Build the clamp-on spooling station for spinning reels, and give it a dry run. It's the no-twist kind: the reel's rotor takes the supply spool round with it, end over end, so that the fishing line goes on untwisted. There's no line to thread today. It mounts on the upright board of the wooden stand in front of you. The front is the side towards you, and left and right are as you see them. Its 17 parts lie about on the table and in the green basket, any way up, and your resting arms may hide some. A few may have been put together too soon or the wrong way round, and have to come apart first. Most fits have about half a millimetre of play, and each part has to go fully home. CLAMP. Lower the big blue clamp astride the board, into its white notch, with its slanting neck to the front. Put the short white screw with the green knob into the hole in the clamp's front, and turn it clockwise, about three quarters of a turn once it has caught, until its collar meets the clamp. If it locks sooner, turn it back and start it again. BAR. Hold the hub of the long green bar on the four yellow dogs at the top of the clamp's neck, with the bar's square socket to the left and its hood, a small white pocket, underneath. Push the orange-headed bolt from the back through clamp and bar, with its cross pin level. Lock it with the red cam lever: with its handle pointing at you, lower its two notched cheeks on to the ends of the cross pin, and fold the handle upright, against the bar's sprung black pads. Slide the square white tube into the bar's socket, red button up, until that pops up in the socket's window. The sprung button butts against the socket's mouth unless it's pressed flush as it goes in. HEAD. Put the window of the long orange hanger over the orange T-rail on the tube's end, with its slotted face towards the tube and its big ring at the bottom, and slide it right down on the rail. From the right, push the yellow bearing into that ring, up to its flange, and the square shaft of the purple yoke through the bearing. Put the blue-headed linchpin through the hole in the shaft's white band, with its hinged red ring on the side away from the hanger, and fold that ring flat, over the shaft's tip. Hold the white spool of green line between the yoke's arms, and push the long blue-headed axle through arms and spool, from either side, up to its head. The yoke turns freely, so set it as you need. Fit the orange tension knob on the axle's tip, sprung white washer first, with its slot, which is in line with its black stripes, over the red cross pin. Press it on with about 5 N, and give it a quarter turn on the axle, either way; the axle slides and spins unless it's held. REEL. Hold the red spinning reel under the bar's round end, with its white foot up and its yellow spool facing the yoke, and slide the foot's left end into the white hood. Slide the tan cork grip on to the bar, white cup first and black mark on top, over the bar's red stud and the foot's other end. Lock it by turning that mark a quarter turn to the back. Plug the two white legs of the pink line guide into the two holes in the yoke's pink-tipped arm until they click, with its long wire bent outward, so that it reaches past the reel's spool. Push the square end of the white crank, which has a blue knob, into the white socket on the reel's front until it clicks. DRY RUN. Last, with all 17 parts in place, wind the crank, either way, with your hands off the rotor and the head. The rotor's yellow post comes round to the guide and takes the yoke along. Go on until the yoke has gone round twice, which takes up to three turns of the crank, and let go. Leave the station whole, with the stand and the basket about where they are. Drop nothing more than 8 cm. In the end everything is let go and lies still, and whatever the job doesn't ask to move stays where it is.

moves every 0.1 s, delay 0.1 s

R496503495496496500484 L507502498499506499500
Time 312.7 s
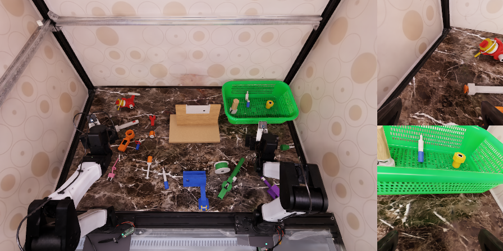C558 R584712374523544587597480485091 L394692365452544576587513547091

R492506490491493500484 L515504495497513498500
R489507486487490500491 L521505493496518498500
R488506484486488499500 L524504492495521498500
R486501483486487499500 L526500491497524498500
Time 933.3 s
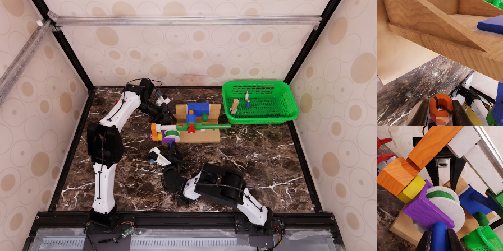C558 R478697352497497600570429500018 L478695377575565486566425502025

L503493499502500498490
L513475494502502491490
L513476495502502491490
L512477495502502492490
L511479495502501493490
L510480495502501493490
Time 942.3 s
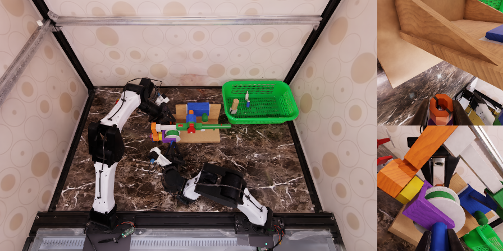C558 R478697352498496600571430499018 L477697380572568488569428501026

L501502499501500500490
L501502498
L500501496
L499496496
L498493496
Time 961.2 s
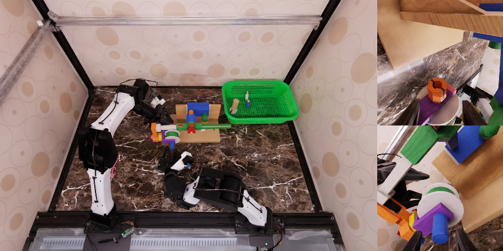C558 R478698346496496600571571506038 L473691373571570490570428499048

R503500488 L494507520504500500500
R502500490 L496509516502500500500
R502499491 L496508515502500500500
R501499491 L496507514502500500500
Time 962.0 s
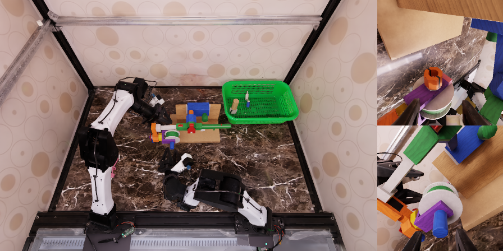C558 R478697345496496600570571506038 L472688371571569484570429503048

R500502492 L498511523507499499500
R502502496 L498511524508499499500
R503502499 L498509522508499499500
R502502500 L498505518508499500500
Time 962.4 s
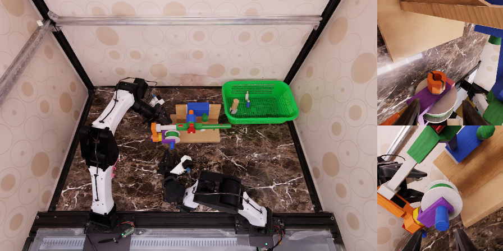C558 R478697343497496600570571505038 L471690372571569485570429503048

L500501513506500500500
L501499508505500500500
L500500504
L499502500
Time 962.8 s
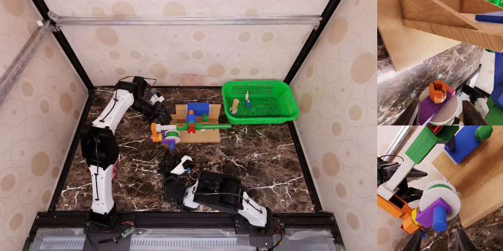C558 R478698343497496600570571505038 L471690376572569489569428499048

L499502498
L498503497
L499502497
L499502497
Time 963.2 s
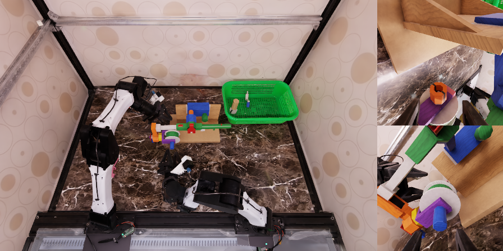C558 R478698343497496600570571505038 L471691377571569489569428499048

L499500498
L500499498
L500498499
L500498499
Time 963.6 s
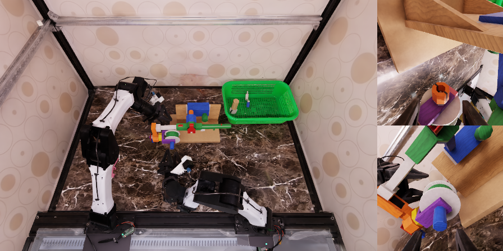C558 R478698343497496600570571505038 L471692376571569489570428499048

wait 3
L500498500
hold
hold
R491494497501498492505 L488504502501499496460
R482488495503496484505 L477510505502497493460
R482476494504499481500 L465514505501495491473
R483465494505502481500 L461511507502494489494
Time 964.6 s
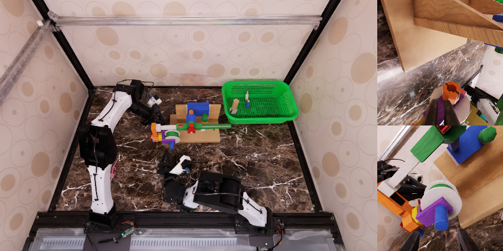C558 R477697342497496600576565505042 L466696376572568489569428503003

R489470496504502487500 L477501505504496491500
R494465496504503488500 L479499502505497490500
R496460496504504488500 L477499500505496489500
R496461497503504491500 L481498499505497490500
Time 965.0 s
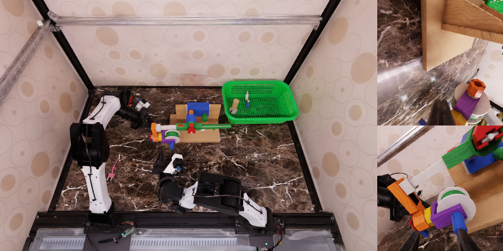C558 R474690341497493600586550506042 L455701377577564493564424509000

R494456502504504493500 L473502499504494490500
R494455508505504493500 L472503496505493489500
R493454511505503493500 L472504494504493489500
R492450515506502497500 L470503493505492489500
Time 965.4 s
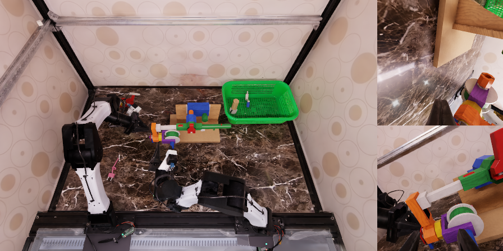C558 R471680342499491600591542504042 L445706374582558499557419514000

R491448519507500500500 L471502493506491489500
R489446521508499502500 L471502489505491488500
R490456516507498501500 L479498494506493490500
R490457517507497501500 L480498492505492490500
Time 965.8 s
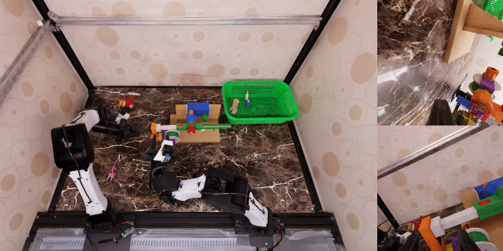C558 R469668347502486599591542504042 L434710370585551508549415520000

R490457520507497501500 L480499487504490489500
R490452525508498502500 L477501482502488487500
R492447527509498503500 L481498485501489488500
R494448527509498503500 L491495489500492490500
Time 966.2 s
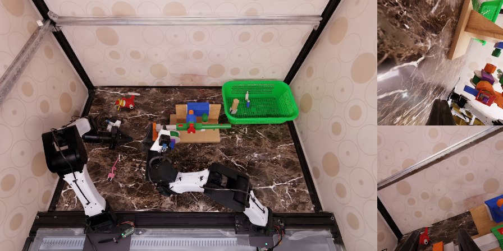C558 R467658353503481598590543506042 L426713364588544518539412526000

R495451525509498502500 L500493491500494491500
R497451524509498501500 L503492490499494491500
R498451523509498501500 L502493489497493490500
R498458519508498500500 L499494491496493491500
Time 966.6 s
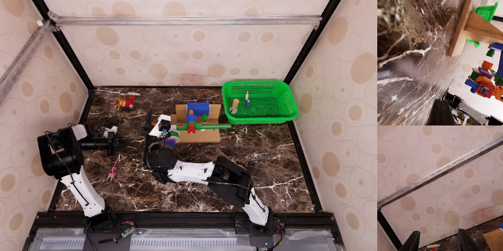C558 R468645362506474596588548508042 L425714359589539522531410531000

R499458518508498500500 L514492492493497490500
R500459517508498500500 L529489492490502489500
R500463515507498499500 L534487493489503489500
R502461516508498499500 L539484496488505490500
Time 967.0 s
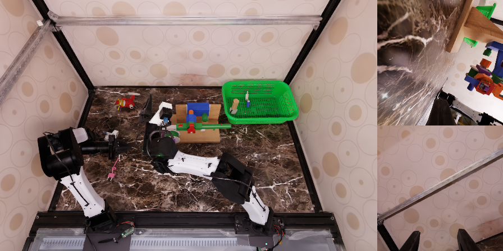C558 R469634367507468594586550510042 L428714356591535521526411537000

R503458517509498498500 L538481497487506491500
R502463513507498499500 L529482500490504493500
R504461514508498498500 L526481501490503493500
R504460514508498497500 L525481501490503494500
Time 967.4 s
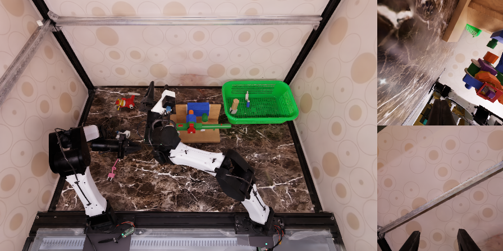C558 R472624372509462592586550513042 L440712354594532509525413542000

R503463512508498497500 L521482502492502494500
R507459512508499498500 L521483500493503495500
R509459512508499497500 L520484499493502495500
R511455512509499497500 L520484499493503495500
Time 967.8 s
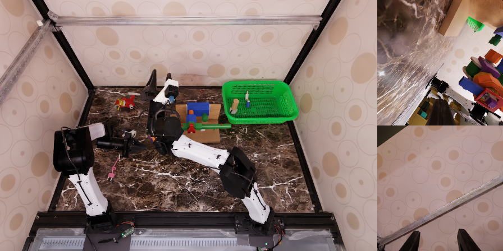C558 R475613377510455589586549516042 L447710353595531502526415546000

R514453512510499497500 L520485498493503495500
R516452511510500498500 L518487499494503496500
R516451509510500498500 L517489498493502496500
R510464505508499497500 L512490499494501496500
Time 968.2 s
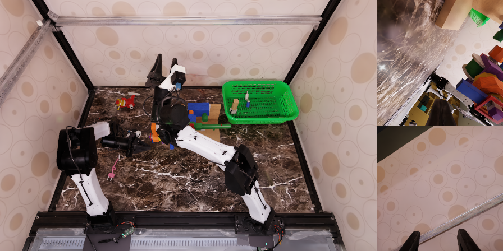C558 R481601380512449585585549518042 L452709352595530497528416547000

R509467505507499496500 L508490501495500496500
R510468506507500494500 L504491503496499496500
R517458505509500496500 L503491503496498497500
R523453503510501497500 L503492502496498497500
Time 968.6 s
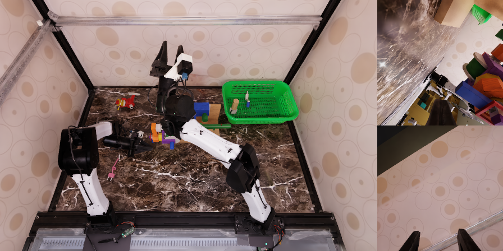C558 R486592382513443581586548520042 L453709352595529495528417548000

R523455502510501496500 L503492502496498497500
R521456500510501495500 L502493502498499497500
R521456498510501494500 L502494501
R522456496510501493500 L501496501
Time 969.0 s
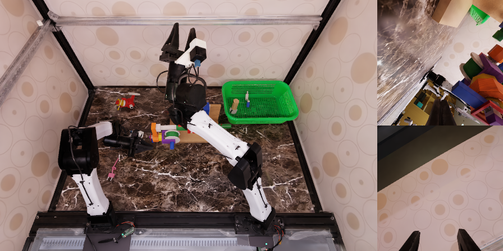C558 R495579383516435575586546522042 L454707352596527495526418551000

R520459496509502493500
R522460497507503491500
R525458496507503490500
R522465499505504489500
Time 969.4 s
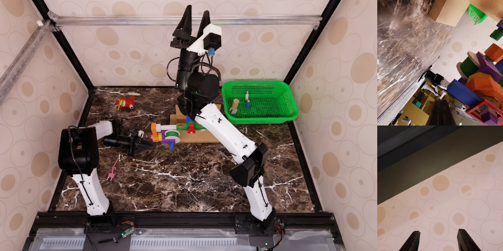C558 R503567382516428568588541522042 L454706352596526495525418552000

R523474510501506486500
R526479517498508483500
R516493524495507483500
R506504526492505484500
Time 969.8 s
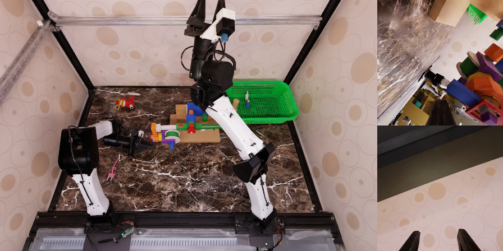C558 R512561387514426565594531515042 L454706352596526495525418552000

R496510524491502485500
R492514524490501486500
R493511518492500489500
R496512518493501490500
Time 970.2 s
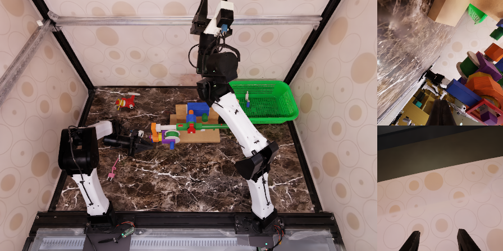C558 R513565395508430571597521509042 L454706352596526495525418551000

R498512517493501491500
R498512516494501492500
R499511515494501493500
R499509512495500494500
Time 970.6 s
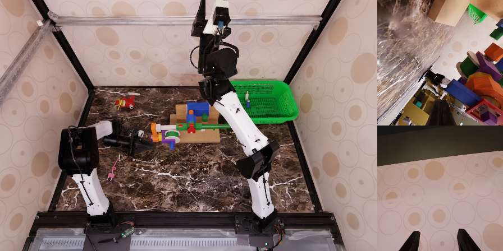C558 R513569400505435576599514506042 L454706352596526495525418551000

R499508511496500494500
R499508510496500495500
R500506509497500495500
R500506509497500496500
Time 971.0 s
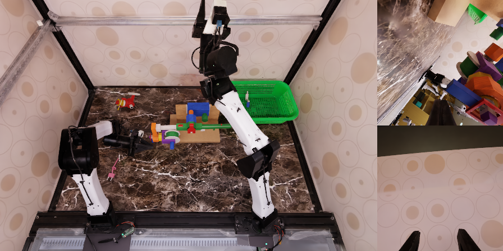C558 R513571403503438578599510504042 L454706352596526495525418551000

R499506509497500496500
R499505507497500496500
R498504506498499497500
R499502504
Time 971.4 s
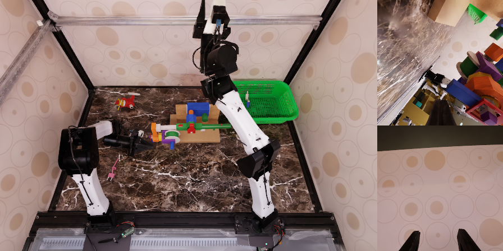C558 R513573404502440580600508503042 L454706352596526495525418551000

R500501503
R500501503
R500501503
R500501502
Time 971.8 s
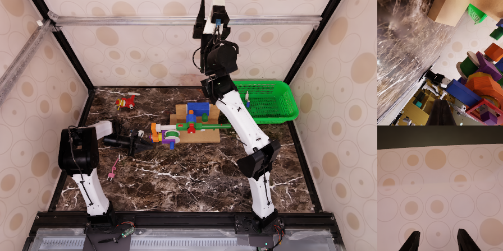C558 R513573405501440580600507503042 L454706352596526495525418551000

hold
hold
hold
R502510511496502497500
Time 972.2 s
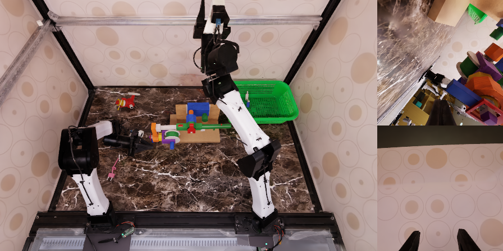C558 R513573405500440580600506504042 L454706352596526495525418551000

R504521522492503493500
R506528529489504491500
R506535533487504489500
R504542536485504487500
